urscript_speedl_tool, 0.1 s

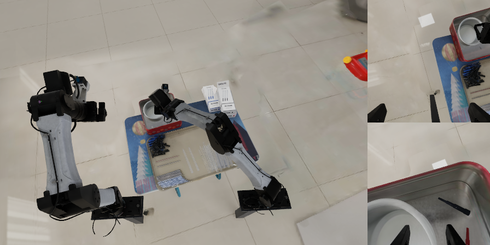R -118 897 634, -21 73 65, 98 19 10, 42. L -341 630 412, -1 89 46, 100 -1 3, 95. Camera 941, -1 86 51, 100 1 0

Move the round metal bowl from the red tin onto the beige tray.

speedl(in_tool([0.000, 0.000, 0.000, 0.00, 0.00, 0.00]), a=5) # right
rq_move(143) # right
speedl(in_tool([0.000, 0.000, 0.000, 0.00, 0.00, 0.00]), a=5) # left
rq_move(0) # left
